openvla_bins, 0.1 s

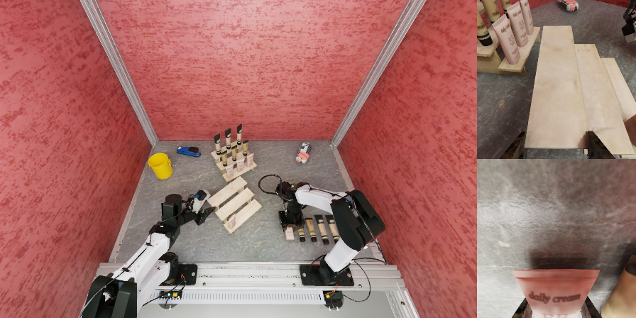R 229 319 874, -1 81 59, 100 0 1, 41. L -123 198 836, 68 -19 71, 66 59 -47, 51. Camera 894, 1 -63 -78

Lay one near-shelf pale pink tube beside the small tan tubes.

128 124 124 128 128 128 141 128 128 128 128 128 128 117
